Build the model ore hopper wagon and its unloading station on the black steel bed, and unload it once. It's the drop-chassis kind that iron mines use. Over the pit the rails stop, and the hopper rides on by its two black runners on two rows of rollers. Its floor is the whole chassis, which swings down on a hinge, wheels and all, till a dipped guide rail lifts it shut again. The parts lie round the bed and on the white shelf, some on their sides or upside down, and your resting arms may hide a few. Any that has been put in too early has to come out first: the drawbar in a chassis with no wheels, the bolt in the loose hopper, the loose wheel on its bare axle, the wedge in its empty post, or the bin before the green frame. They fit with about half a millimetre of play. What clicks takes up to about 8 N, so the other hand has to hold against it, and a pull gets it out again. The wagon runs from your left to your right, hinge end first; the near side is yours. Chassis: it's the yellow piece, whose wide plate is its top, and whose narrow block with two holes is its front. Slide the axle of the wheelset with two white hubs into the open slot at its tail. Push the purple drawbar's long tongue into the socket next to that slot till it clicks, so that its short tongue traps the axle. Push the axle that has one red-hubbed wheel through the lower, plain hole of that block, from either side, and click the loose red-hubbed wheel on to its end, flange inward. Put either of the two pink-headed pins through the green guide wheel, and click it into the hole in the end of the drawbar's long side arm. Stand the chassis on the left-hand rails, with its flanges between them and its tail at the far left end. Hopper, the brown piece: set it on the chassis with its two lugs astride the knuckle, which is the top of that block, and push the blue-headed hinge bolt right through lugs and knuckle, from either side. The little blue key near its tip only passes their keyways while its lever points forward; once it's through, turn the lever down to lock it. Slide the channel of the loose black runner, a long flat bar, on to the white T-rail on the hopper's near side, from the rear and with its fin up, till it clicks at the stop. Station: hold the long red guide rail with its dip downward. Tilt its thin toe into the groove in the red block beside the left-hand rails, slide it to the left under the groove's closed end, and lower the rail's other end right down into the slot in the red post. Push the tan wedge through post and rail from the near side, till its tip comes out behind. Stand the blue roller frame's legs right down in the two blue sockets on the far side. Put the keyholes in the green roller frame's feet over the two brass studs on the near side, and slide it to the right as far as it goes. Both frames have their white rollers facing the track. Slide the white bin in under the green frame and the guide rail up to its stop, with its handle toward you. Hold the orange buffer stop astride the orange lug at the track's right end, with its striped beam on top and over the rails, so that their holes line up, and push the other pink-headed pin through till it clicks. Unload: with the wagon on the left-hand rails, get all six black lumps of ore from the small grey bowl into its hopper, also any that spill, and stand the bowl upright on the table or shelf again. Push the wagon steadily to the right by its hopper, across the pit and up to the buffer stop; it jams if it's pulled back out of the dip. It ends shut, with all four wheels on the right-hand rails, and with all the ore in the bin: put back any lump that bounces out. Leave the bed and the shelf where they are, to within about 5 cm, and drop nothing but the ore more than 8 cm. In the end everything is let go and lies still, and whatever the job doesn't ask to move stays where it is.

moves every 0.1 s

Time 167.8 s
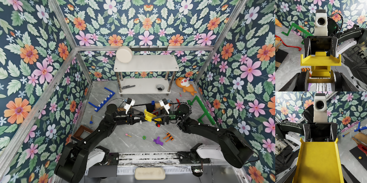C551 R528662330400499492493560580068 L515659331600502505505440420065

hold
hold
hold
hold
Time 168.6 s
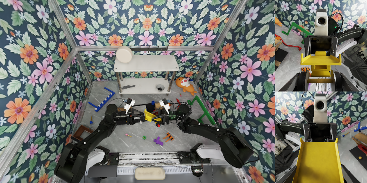C551 R528662330400499492493560580068 L515659331600502506506439421065

hold
L499506504499495504490
L499513506498490509490
L500503502503491507490
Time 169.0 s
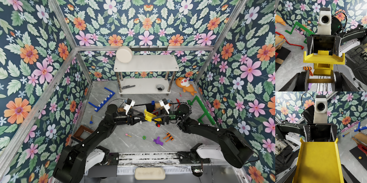C551 R528662330400499492493560580068 L515661331599506510512439421065

L501491498507494504490
L503489499507497501490
L503493500505499500490
L504498502
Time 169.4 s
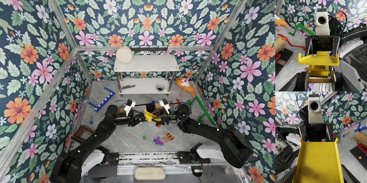C551 R528662330400499492493560580068 L516659329599507513515444418065

L504499502
L503499502
L502499503
L501499505
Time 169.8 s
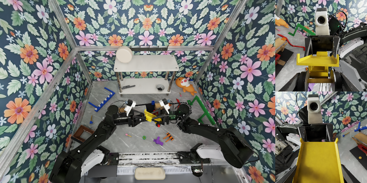C551 R528662330400499492493560580068 L516659329599507513515444418065

L500500506
L500500507
L500500506
L501497504
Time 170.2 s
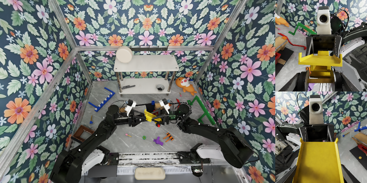C551 R528662330400499492493560580068 L516660330599508513516443419065

L500495504503500499490
L501492502503502497490
L502488500504505495490
L503489500503506494490
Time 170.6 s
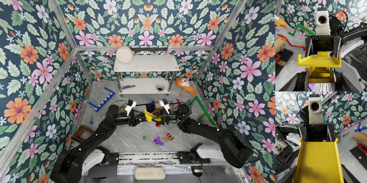C551 R528662330400499492493560580068 L517659330599507512514445418065

L503491500501506494490
L503493499500506494490
L502495498499506495490
L503496497500506495490
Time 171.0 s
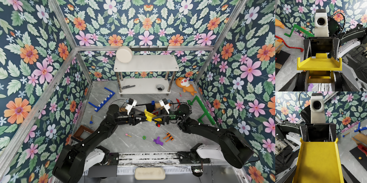C551 R528662330400498492493559580068 L518658331600503509509443418065

L503496496500505496490
R500502500 L503500496499504497490
R500503500 L502503497498503498490
R500503500 L502505499498503498490
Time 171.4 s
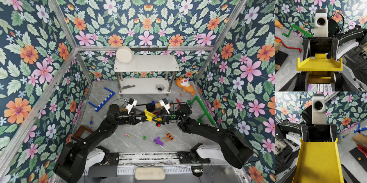C551 R528661330400498493493559580068 L518658331600502507507442419065

R500503500 L503506498498503499490
R500503500 L504507497498502499490
R500503500 L505507496
R500503500 L506508497
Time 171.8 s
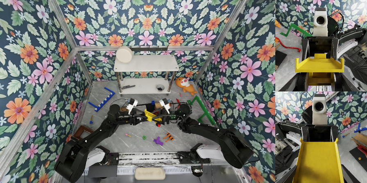C551 R528661330400498492493559580068 L519659330600502506505441419065

R500503500 L504507498
R500503500 L502506499
R500503500 L502506499
R500503500 L502506499
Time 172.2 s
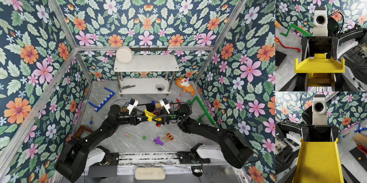C551 R528661330400498492493559580068 L520659330600501506505441419065

R500503500 L501506498
R499502500 L501505498
L501504498
hold
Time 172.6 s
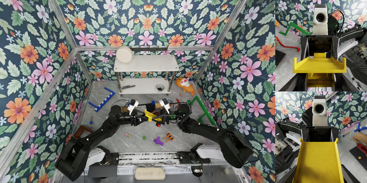C551 R528662330400499492493560580068 L521661330600501505505440420065

hold
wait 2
L500501500
L502501500499499499490
L505504499
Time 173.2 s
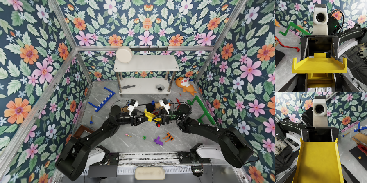C551 R528662330400499492493560580068 L521661330600501505504440420065

L508506499
L509506498498500500490
L508506497
L507505497498500501490
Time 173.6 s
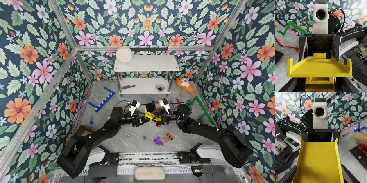C551 R528662330400499492493560580068 L523662329600500505504439421065

L504504498
L503504499
L500501501500500501490
L499498504
L499498503
L499498502
L500498501
L500498501
L500498501
L500498501
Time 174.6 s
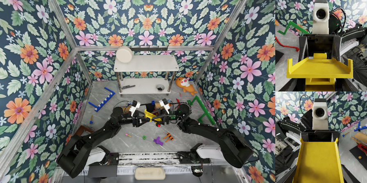C551 R528662330400499492493560579068 L523662329600500505504439421065

L500498501
L500498501
L500498501
L500498501
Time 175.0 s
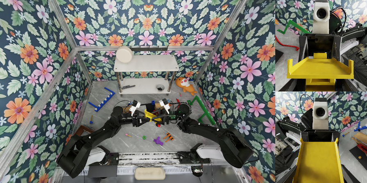C551 R528662330400499492493560579068 L523662329600501504504438422065

L500498501
L500498501
L500498501
L500499497501502500514
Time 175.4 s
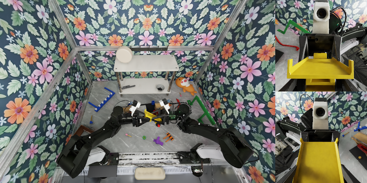C551 R528662330400499492493560579068 L523663329600502504504438421066

L501500493500504500514
L492501489499506500512
L485501488499507500500
L481502488499507500500
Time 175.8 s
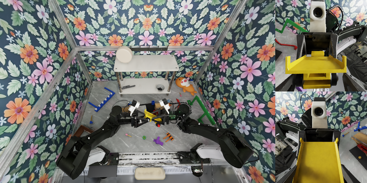C551 R528662330400499492493560580068 L521661328600501500501439421078

L483503491498504501500
L487507494498501501500
L489508495498499501500
L491509498
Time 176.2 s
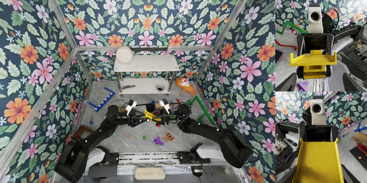C551 R528662330400499492493560580068 L517659328600500500500441420078

L491510500498497501500
L491510501498497501500
L491510501498496501500
L493510500498497501500
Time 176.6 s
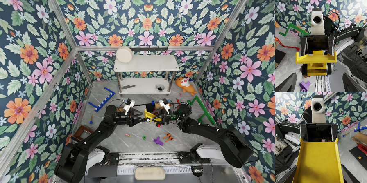C551 R528662330400499492493560580068 L514659329600500503503442419078

L496512498497498501500
L498512498496499501500
L498512497496499501500
L498511497497499501500
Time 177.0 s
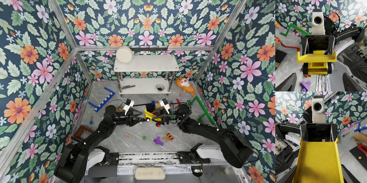C551 R528662330400499492493560580068 L514659329600500504503441419078

L498511498497499501500
L499509499
L499504500
hold
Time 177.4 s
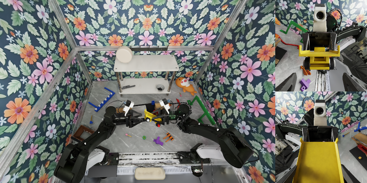C551 R528662330400499492493560580068 L514662328600501504504440420078

hold
hold
hold
L496508501495497504460
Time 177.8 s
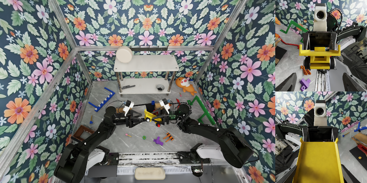C551 R528662330400499492493560580068 L513662328600501504504439421069

L491517501491495508460
L488519501489493511465
L486520500489493512485
L486516500492493511492
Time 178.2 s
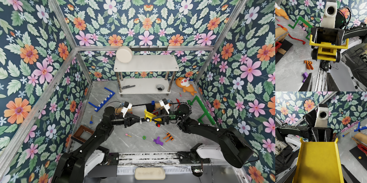C551 R528662330400499492493560580068 L509666328599510512515434427026

L486509501495493510500
L486502502498493510500
L486498502499493510500
L484497501499492510500
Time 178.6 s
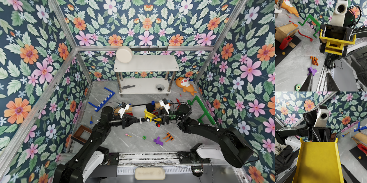C551 R528662330400499492493560580068 L505667329596519520527434430025

L483499500499492510500
L481500500498491511500
L481500500498491512500
L479499500498490513500
